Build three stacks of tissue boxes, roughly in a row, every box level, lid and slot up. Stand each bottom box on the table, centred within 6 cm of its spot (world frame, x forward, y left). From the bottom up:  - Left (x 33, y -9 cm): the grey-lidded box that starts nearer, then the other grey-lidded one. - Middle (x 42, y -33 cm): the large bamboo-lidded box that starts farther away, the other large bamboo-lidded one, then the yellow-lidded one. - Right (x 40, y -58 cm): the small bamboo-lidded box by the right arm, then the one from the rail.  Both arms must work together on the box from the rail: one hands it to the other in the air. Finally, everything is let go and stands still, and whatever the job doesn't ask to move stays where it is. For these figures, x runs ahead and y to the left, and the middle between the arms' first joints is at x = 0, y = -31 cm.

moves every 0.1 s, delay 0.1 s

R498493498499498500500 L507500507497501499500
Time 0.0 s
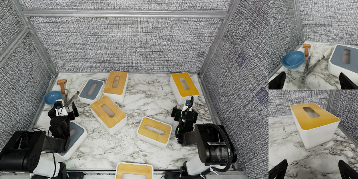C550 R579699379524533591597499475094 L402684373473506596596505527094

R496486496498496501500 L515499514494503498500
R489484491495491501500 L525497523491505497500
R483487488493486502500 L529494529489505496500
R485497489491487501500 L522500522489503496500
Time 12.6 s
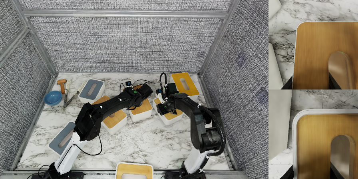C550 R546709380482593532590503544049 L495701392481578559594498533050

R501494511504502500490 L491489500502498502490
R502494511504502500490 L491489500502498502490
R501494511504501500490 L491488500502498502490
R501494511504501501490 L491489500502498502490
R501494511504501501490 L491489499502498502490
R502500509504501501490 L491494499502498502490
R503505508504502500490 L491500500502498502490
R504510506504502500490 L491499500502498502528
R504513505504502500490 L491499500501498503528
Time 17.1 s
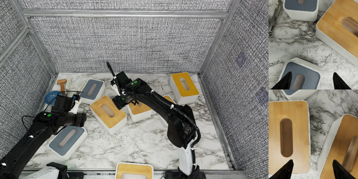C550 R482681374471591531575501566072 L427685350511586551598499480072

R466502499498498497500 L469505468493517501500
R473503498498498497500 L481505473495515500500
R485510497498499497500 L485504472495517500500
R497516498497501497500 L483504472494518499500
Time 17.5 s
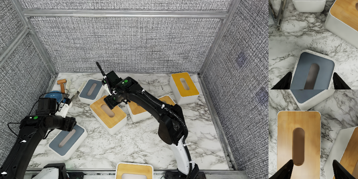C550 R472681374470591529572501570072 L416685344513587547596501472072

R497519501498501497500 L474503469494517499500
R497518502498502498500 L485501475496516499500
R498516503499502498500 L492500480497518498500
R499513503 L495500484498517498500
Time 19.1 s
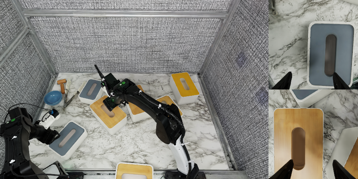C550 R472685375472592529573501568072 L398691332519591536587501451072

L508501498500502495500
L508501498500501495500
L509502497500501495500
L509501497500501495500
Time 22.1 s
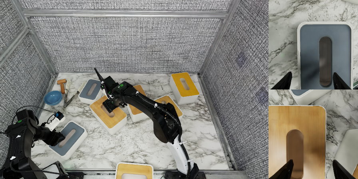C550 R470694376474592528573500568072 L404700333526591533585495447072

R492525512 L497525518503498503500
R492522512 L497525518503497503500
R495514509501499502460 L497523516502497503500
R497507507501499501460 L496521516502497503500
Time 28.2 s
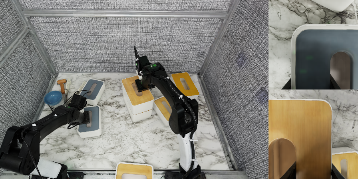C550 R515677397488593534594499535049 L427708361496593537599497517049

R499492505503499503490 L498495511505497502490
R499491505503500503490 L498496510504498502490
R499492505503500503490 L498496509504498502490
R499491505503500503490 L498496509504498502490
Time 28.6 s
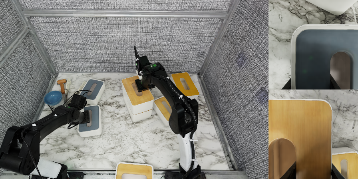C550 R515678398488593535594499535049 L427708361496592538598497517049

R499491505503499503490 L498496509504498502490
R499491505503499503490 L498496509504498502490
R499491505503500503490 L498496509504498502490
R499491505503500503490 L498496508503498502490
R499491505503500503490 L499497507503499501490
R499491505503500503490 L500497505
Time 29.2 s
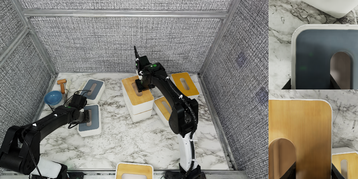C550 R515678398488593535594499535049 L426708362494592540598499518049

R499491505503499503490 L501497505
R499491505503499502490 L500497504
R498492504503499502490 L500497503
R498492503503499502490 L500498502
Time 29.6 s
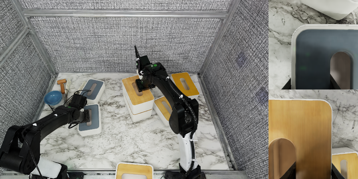C550 R515677398488593535594499535049 L426708363494591541598498518049

R497492503503499502490 L500497502
R497492503502499502490 L500498502
R498492502 L500498502
R498492502502499502490 L500498502
R498491502502499502490 L500498502
R498491502502499502490 L500498502
R498491503502500502490 L500498502
R498491502502500502490 L500498502
R498491503503500502490 L500498502
R498491503503499502490 L500503502
R498491502503499502490 L500507501
R498498502502499502490 L500512501
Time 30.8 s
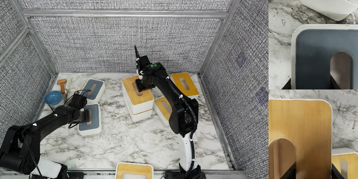C550 R515678398488593535594499535049 L426708364494591542598498519049

R498505502 L500516499
R499504501502500502528 L499515496498500501521
R500502498501500501528 L499510496498500501521
R501501497500500500522 L499504497499500500516
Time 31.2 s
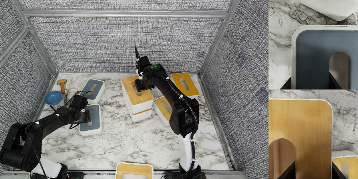C550 R514679400486592537594500535075 L427710365494590543598498519068

R502496497 L499504494
R502494495 L499503493497500501500
R503493495 L499502493497500501500
R504484492 L499493489497500501500
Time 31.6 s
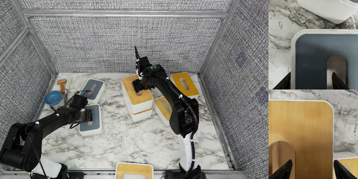C550 R514679400485591538594500535076 L427710365494590544598497519068

R505476489 L500484486497500501500
R508462483 L501468482497500501500
R511455477 L501456479
R525463481498501499500 L503462494496503501500
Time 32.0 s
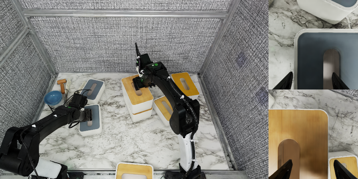C550 R514670400484590541594501535076 L428701364495589546598496518068

R539478486498502499500 L504476508494507502500
R544493489497502498500 L504493513492509502500
R546501494499502498500 L506505518491511502500
R540503499502500499500 L505509522492512502500
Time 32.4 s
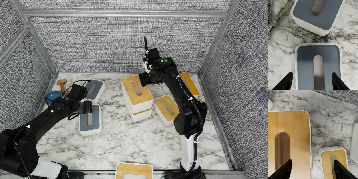C550 R526665399486590541595501530076 L430692371497588547599497513068

R538505503504499500500 L507507531494514501500
R526499505505498501500 L506506521495511501500
R527497507506498501500 L506504522495512500500
R528497508507498501500 L507502526495512500500
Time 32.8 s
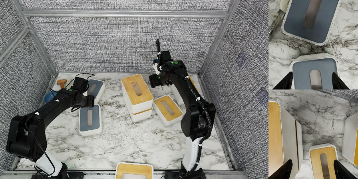C550 R538669402487589543596501528076 L432693381500589545600499504068

R535500508507499501500 L508501535496514500500
R527497505506499501500 L506504522495511500500
R528496507507499501500 L506504518494512500500
R528496507507499501500 L507502520493512500500
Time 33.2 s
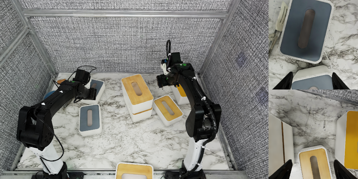C550 R549672405487587547597501525076 L434691393503589546600499495068

R534498507507499501500 L508499531494513500500
R526496505506499501500 L506503519494511500500
R528496505506499501500 L505509513493510500500
R528495506507498501500 L505512512492511500500
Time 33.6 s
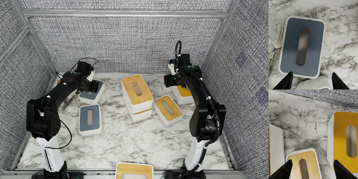C550 R560674408487585551597501523076 L436688405507588547599500486068

R534497506507499501500 L506511523493511500500
R526495504506499501500 L504512514493509500500
R527495504506499500500 L502518502492507500500
R527496505506498501500 L501523493492505500500
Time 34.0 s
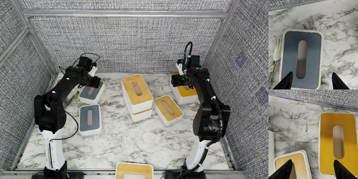C550 R571674411487582556598501520076 L438688413510588546598500479068

R533499506506498501500 L501525496493504500500
R526500504504499501500 L501523497494503499500
R528503505503499501500 L501519496495503499500
R527507506503498501500 L501514496496503499500
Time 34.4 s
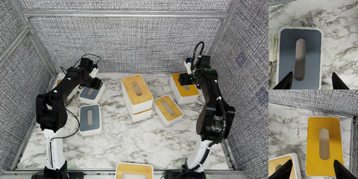C550 R582672413488577562598501518076 L438691413510590543598500478068

R531510508503498501500 L500512496496503499500
R525509507 L500512495496502499500
R523509508502499501500 L500512494495502499500
R516508510503498501500 L500513494495502499500
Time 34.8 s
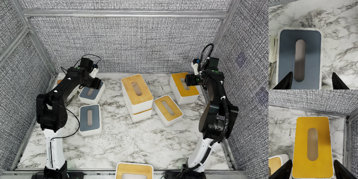C550 R592675414488576564599501516076 L438691413510589544597500477068

R515506511504498501500 L500512494495502499500
R514506510503498500500 L500512494495502499500
R514505508503499500500 L500512494495502499500
R509503507 L500513494495502499500
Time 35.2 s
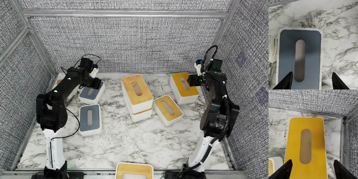C550 R597678417488574566599501516076 L438691413510589544597500477068

R504504506 L500513494495502499500
R501507506 L500512494495502499500
R500509506 L500511494496502499500
R500512506 L499511494496502499500
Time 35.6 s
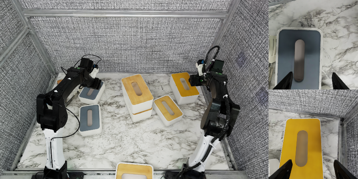C550 R598678418488573568599501517076 L438692413511589544597500477068

R500513505 L499511494496501500500
R500512504 L499511494496501500500
R499510502 L499511494496501500500
R499508500 L499511494496501500500
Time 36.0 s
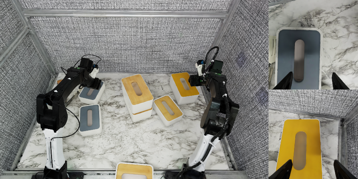C550 R598680420488572568599500517076 L438692413511589543597500477068

R499508500 L499511494496501500500
R498508499 L499510495496501500500
R498508499 L499510494496501500500
R498508499 L499510495496501500500
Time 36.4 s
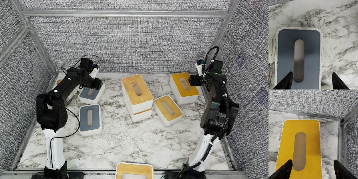C550 R598679420488572568599500517076 L438692413511590543597500476068

R498509499 L499508495496501500500
R498508499 L499508495497501500500
R498508499 L499507495497500499500
R498508499 L500505496
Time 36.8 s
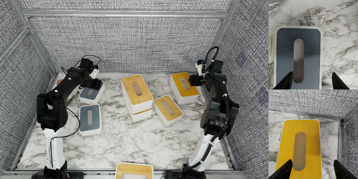C550 R598679420488572568599500517076 L438693413511590542597500476068

R498509499 L500504497
R498509499 L500504497
R499508499 L500504497
R499507498 L500504497
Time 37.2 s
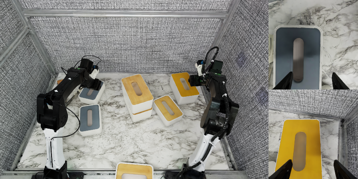C550 R598680420488572568599500517076 L438693413511590542597499476068

R499506498 L500504497
R499506498 L500504497
R499506498 L499504497
R499506498 L499504497
R499506498 L499504497
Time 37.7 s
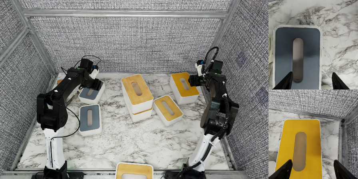C550 R598680420487572568598500518076 L438693413512590541597499476068

R499506498 L500503498
R499504498 L500503498
R499503498 L500502498
R499503498 L500502498
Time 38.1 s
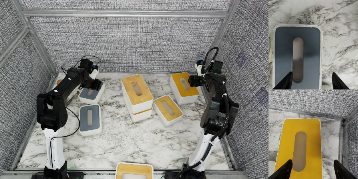C550 R598681420487572568598501518076 L438694412512591541597498476068

R499503498 L500502498
R500503498 L500502498
R499503498 L500502499
R499503498 L500502499
R499503498 L500502499
R499503498
R499503498
R499503498
R499503498
R499509503
R499515507
R499525515 L502508503500501500500
R498529522 L503516507500502500500
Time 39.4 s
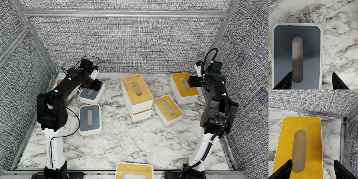C550 R598686421486574566598502518076 L438694412512591540597498476068

R498525525 L504525511
R498518526504500499500 L505530514
R496509527506500498500 L505529515
R496503529507501498500 L505526516503502500500
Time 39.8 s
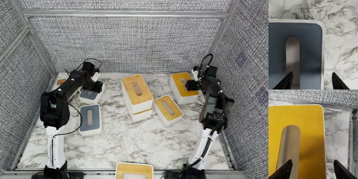C550 R598699425485576563598504519076 L438704414512592537597498475068

R497501528507501498500 L505521516504502500500
R498501526506502498500 L506518515504502500500
R498499519504502498460 L505510512504501500460
R498497513503502498460 L505503509504501500460
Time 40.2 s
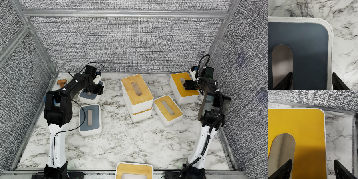C550 R598702430484574566598504519059 L439712417512592537597498475050

R498495509502502498469 L504498507504501500478
R501496507502502498482 L503497506504501500480
R501496507502501498482 L503497506504501500480
R501496507502501498482 L503497506504501500480
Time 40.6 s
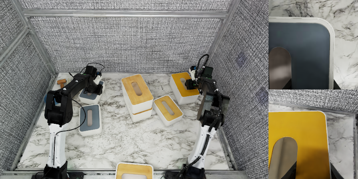C550 R597702431485574566598503519047 L439712417512592537597497475049

R500486507502501498490 L503487506504501500490
R500477507502502498490 L503476506504501500490
R499458507502501498490 L503455506504501500490
R498440507503501498490 L503435505504501500490
R488423507506500498490 L503416503505499500490
R479416504508499498490 L502412495504497500490
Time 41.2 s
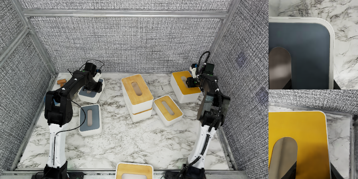C550 R598693432486575564598503518047 L440701419512591539597498475049

R470423498508498499490 L501434474501492501490
R466423495509498499490 L500455458500487501490
R476429497510499499490 L500472461499489501490
R480425499513500498490 L501469464503488501490
